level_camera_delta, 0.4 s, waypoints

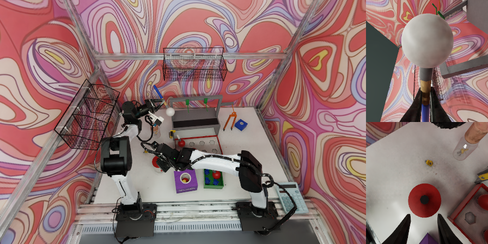R -118 753 362, -49 77 40, 64 0 77, 40. L -117 563 620, 88 -14 46, -11 87 47, 13. Camera 891, 0 77 64, 100 1 0

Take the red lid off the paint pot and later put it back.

R490516506500501499499 L500500500500501500487
